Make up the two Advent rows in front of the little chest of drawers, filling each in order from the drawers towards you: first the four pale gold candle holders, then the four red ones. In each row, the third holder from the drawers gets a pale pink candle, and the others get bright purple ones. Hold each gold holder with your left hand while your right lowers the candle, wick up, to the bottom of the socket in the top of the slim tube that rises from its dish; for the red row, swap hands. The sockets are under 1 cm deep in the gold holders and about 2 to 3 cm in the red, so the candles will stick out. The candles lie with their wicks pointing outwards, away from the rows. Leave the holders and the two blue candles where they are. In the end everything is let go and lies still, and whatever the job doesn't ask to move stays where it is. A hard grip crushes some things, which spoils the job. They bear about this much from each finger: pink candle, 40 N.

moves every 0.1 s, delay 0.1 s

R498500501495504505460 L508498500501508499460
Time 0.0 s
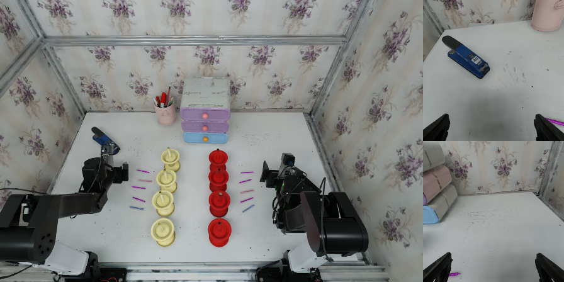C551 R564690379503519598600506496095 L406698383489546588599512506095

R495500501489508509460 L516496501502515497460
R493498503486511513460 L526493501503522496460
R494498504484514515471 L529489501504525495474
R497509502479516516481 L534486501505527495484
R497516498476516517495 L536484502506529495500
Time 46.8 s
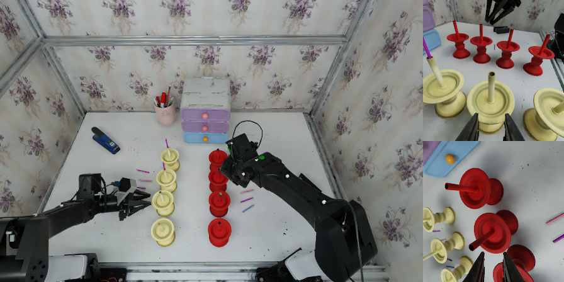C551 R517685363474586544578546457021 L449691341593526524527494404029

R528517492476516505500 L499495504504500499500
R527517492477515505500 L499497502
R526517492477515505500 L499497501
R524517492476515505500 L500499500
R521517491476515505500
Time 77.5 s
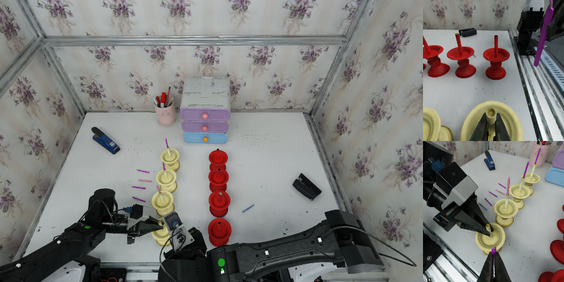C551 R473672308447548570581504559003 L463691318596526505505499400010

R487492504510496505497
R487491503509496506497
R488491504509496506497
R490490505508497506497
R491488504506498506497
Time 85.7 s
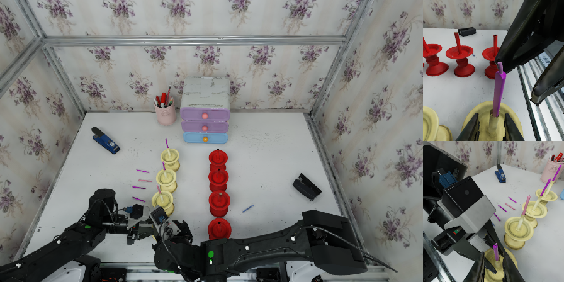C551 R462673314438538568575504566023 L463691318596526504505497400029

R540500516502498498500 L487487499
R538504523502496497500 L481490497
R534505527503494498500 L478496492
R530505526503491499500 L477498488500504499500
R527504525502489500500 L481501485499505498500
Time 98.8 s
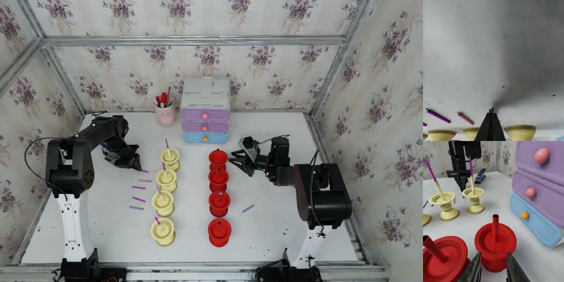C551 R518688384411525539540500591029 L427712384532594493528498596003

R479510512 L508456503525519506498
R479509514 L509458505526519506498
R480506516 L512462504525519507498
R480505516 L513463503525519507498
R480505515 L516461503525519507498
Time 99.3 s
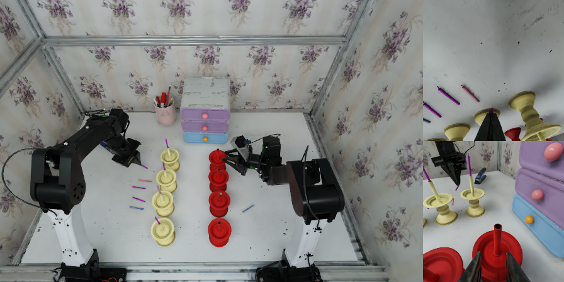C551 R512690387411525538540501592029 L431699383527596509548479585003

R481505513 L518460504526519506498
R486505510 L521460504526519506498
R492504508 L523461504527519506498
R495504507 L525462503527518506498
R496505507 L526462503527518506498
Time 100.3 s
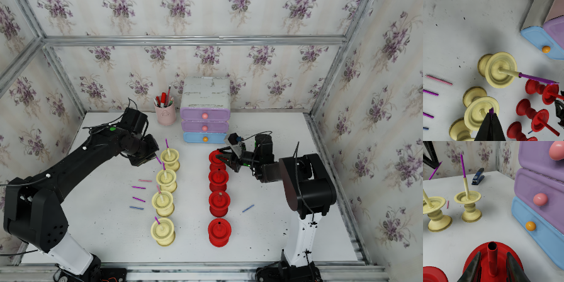C551 R507691390411525539540502591029 L452678377526587542584458535003

R499500500500500500478 L534464506529517504498
R500500500500500500489 L536464507530517504498
L536463508530517503498
L537465508530517503498
L537465508531517502498
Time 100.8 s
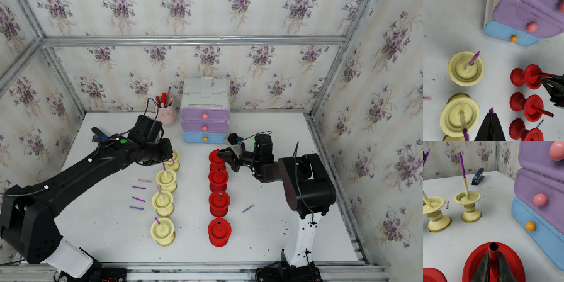C551 R507691390411525539541501591011 L466672376532578555592460503003

R500501500500500500505 L538466509531517502498
R500502500 L539466509531517501498
R500502500 L539467511531517501498
R500502500 L539471512531517501498
R500502499 L538478514530518501498
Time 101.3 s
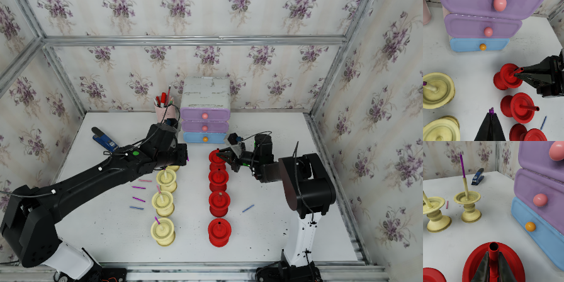C551 R507691391411525539541501591010 L480668375542564564591469472003

L536484515529517501498
R500502499 L527486513523513500498
L525486512522513499498
R500502499 L523484511522513498498
R500502499 L523486510521513497498
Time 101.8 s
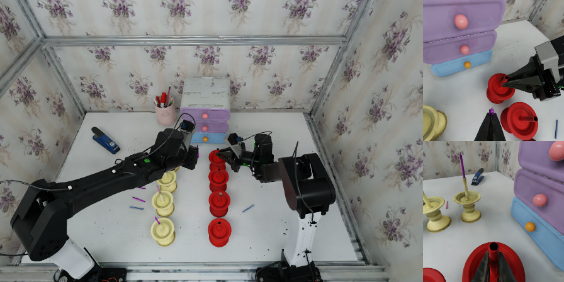C551 R507691391411525539541501591010 L490670378550553569585484451003

R500502499 L519487507517511497498
L517485506516510496498
L515484506516509496498
R500502499 L514486506515509496498
L514489505514509497498
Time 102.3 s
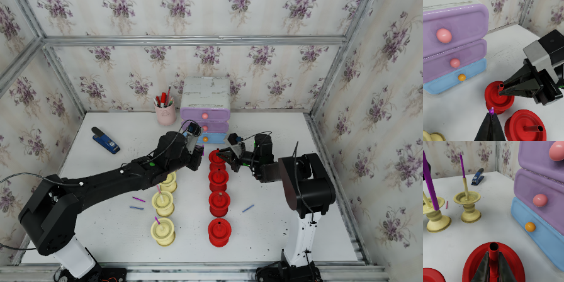C551 R507691391411525539541501591010 L494672381556546569580493440003

L514489505514510497498
L512488504514509496498
L509486503512507495498
L506484503510504495498
L504482503508503494498
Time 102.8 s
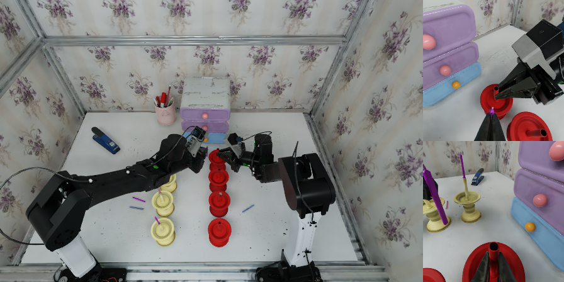C551 R507691391411525539541501591010 L497674381561542567574499433003

L503482503508502494498
L503483503507502495498
L503484503507502495498
L502485503506501495498
L502487502505501496498
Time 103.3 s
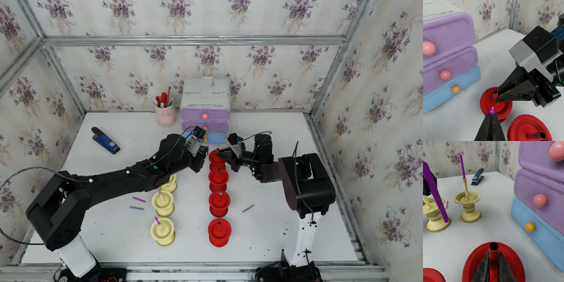C551 R507691391411525539541501591010 L498672381563539567573500432003

L502489501504501497498
L501491501503500497498
L500494500
L499496500
L499497500
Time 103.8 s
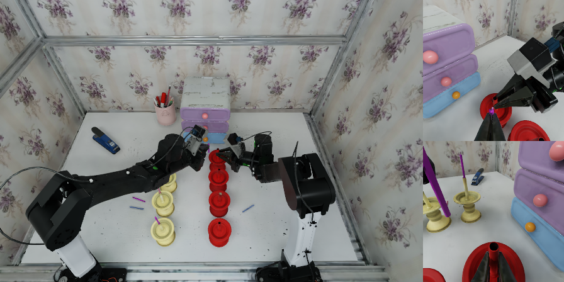C551 R507691391411525539541501591010 L498670382564535568573500431003

L499497500
L499498500
L499498500
L499498500
L499498500
L499498500
L500498500
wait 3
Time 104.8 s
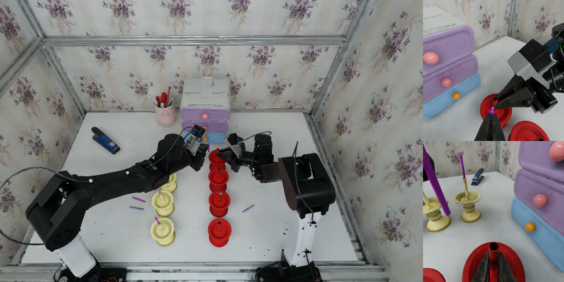C551 R507691391411525539541500591010 L498670382564534568573500431003

L504500503
L508501506
L512502510
L516503513
L515509512
L514515510498501502498
L513515509498501502498
L514513509
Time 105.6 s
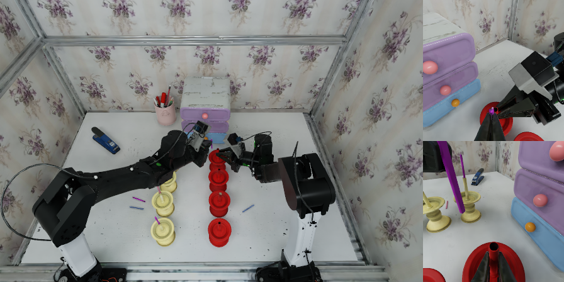C551 R507691391411525539541500591010 L501668385565532569573500431003

L513512507
L513513506
L512514507
L513515508
L511515506
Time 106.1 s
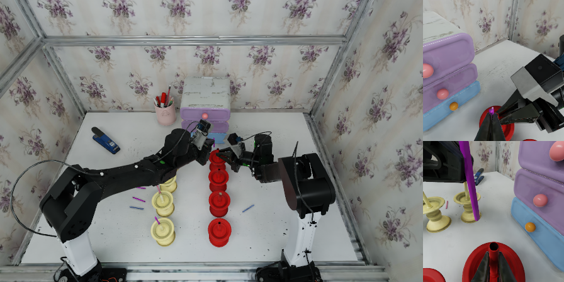C551 R507691391411525539541500591010 L504670388565533569573500432003

L510512504
L508510503
L508508504
L508508503
L508508503
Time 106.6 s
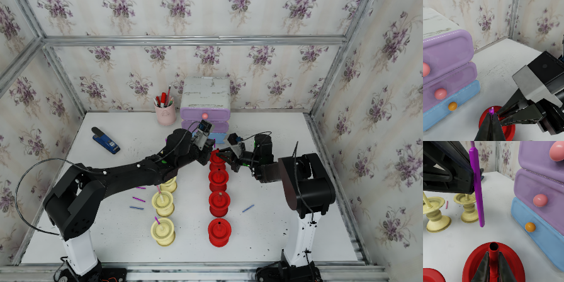C551 R507691391411525539541500591010 L504671388565534569573500432003

L506508503
L505505501
L503500500
L502497500
L500498501
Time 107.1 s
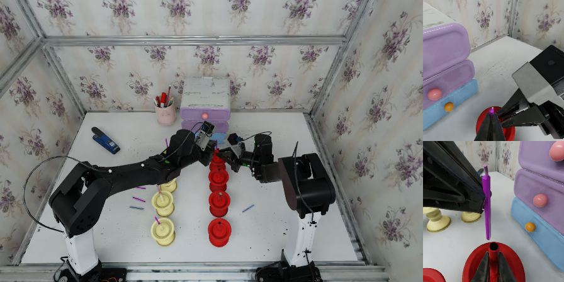C551 R507691391411525539541500591010 L506673389565535568572500431003

hold
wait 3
L499500500499499499498
L499500501497499497498
L499500500498499497498
L500500500
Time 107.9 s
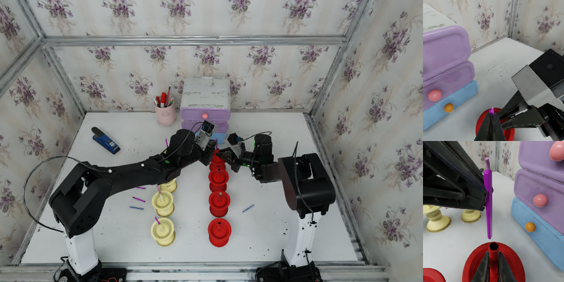C551 R507691391411525539541500591010 L506673389565534568573498431003

L501501499498500499498
L501504499
L501506499
L501507499
L501508500
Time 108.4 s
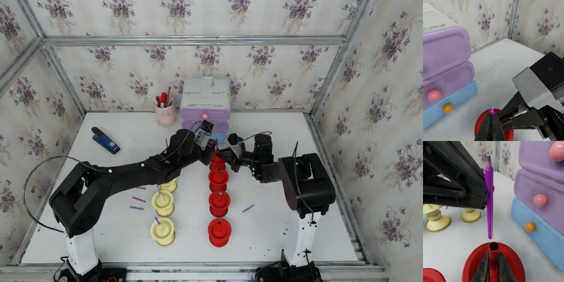C551 R507691391411525539541500591010 L506673389565534568573497432003

L501508500498500501498
L501508500
L501508500
L500508500498500501498
L500507500
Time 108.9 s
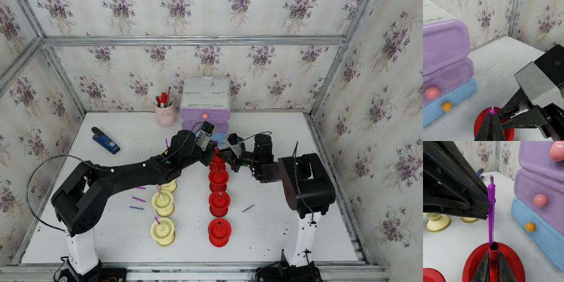C551 R507691391411525539541500591010 L506675389565535568573496432003

L500509499499500502498
L500511498
L499513498500500503498
L499516497500500503498
L498519496500500504498
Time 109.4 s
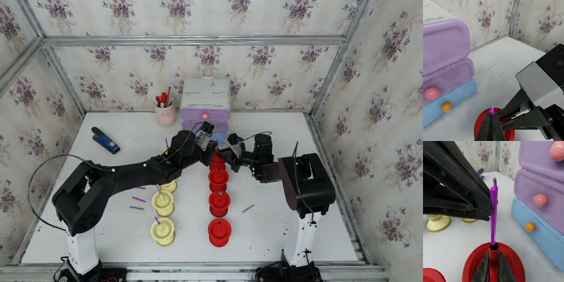C551 R507691391411525539541500591010 L506675390564534569574497432003

L498521495500501505498
L497523495499501505498
L497526495498501505498
L497528494497501505498
L497531494497500505498
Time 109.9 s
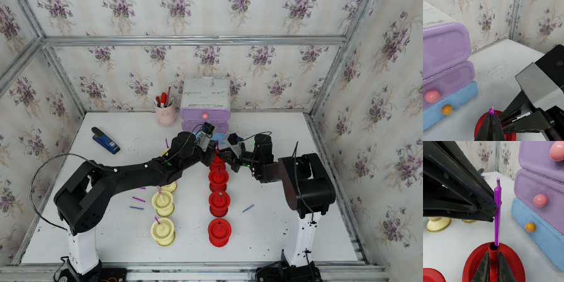C551 R507691391411525539541500591010 L507675390565531569574498432003

L496533494496500506498
L496535493495501506498
L500500500500500500498
hold
hold
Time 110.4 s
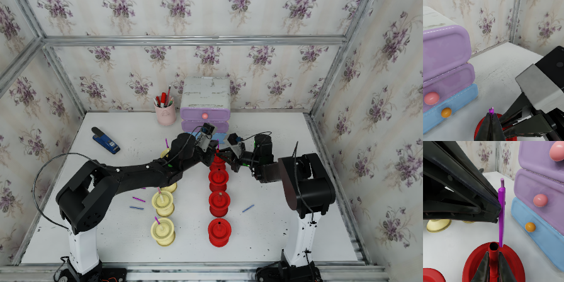C551 R507691391411525539541500591010 L507675391565528570574498433003

hold
L500499499500500500498
L500497499
L499495499
L499493499501500500498
L499493499
L499493499
L499493499
L499493499
L499493499
L499493499
L499493499
L499493499
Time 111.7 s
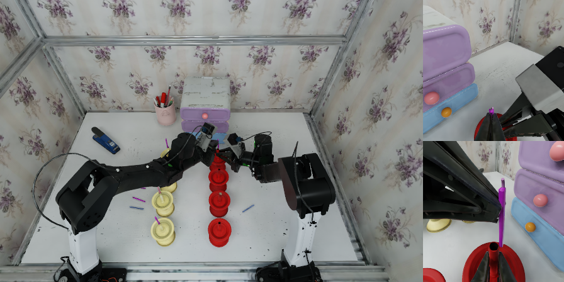C551 R507691391411525539541500591010 L507675391565529570574498433003

L499494499
L500497500
hold
hold
hold
